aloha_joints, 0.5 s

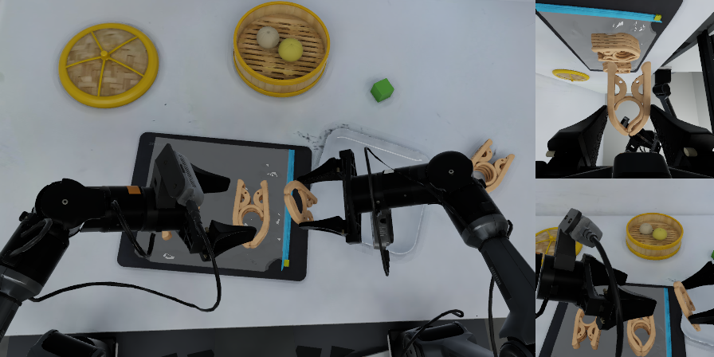R joints 8 75 -50 63 69 76, 220 -80 198, 2 88 -47, -100 1 -1, 68. L joints -23 65 -53 -65 59 56, 192 37 274, 13 -90 -42, 83 33 -46, 99. Camera 3 26 901, 34 -6 -94, -3 -100 5
[-0.410, 1.126, -0.920, -1.142, 1.026, 0.970, 0.99, 0.141, 1.307, -0.875, 1.098, 1.206, 1.318, 0.68]

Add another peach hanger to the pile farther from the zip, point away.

[-0.358, 1.010, -0.804, -1.368, 1.133, 1.255, 1.00, 0.268, 1.207, -0.865, 1.318, 1.209, 1.476, 0.62]
